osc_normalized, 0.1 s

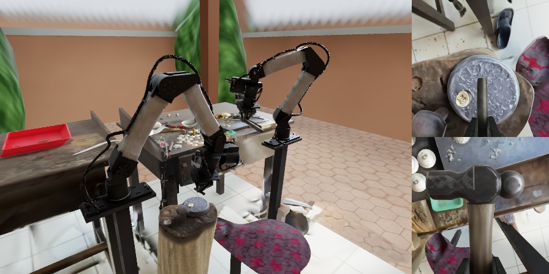R 158 -297 95, 30 -11 -95, -28 -96 2, 20. L 6 95 -82, 37 7 -93, -21 -96 -16, 9. Camera -670 569 452, 75 -56 -36, -60 -80 0

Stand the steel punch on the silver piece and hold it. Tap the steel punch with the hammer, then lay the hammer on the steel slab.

[0.032, -0.034, -0.002, -0.001, -0.002, -0.021, 1.00, -0.003, -0.002, -0.007, -0.014, -0.029, 0.008, 1.00]
